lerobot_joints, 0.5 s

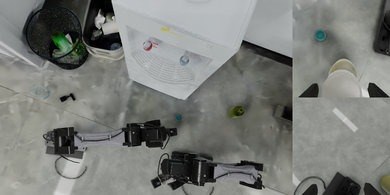R joints 92 42 62 -85 -18 -26, -63 -178 221, -33 38 -87, 83 56 -8, 64. L joints -77 104 85 -40 0 -2, 108 -134 138, 13 -48 -87, -97 -26 0, 68. Camera 81 -69 1447, 13 2 -99, 15 -99 0
{"right_j1.pos": 92.0, "right_j2.pos": 41.8, "right_j3.pos": 62.0, "right_j4.pos": -85.0, "right_j5.pos": -18.0, "right_j6.pos": -26.0, "right_grip.pos": 69, "left_j1.pos": -77.3, "left_j2.pos": 104.0, "left_j3.pos": 84.8, "left_j4.pos": -40.4, "left_j5.pos": -0.4, "left_j6.pos": -1.9, "left_grip.pos": 74}

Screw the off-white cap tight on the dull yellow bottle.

{"right_j1.pos": 92.0, "right_j2.pos": 41.8, "right_j3.pos": 62.0, "right_j4.pos": -85.0, "right_j5.pos": -18.0, "right_j6.pos": -26.0, "right_grip.pos": 69, "left_j1.pos": -82.5, "left_j2.pos": 93.8, "left_j3.pos": 76.3, "left_j4.pos": -17.0, "left_j5.pos": -21.3, "left_j6.pos": -5.6, "left_grip.pos": 100}
